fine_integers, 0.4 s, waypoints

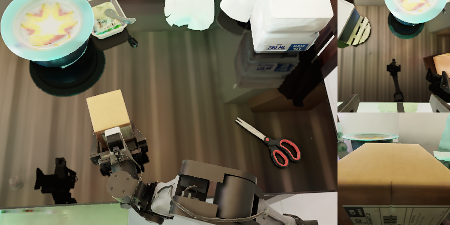R 278 91 68, 97 24 -10, 24 -97 3, 91. L 272 355 302, 46 0 -89, 1 -100 0, 92. Camera -4 -4 858, 38 -5 -92, -6 -100 4
27826,9082,6762,-22136,-2976,-20033,9092,27199,35526,30235,30503,95,7427,9200

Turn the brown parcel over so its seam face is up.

22431,5250,6719,-23419,-2378,-19238,9196,27531,33643,29045,30352,2213,6387,9200
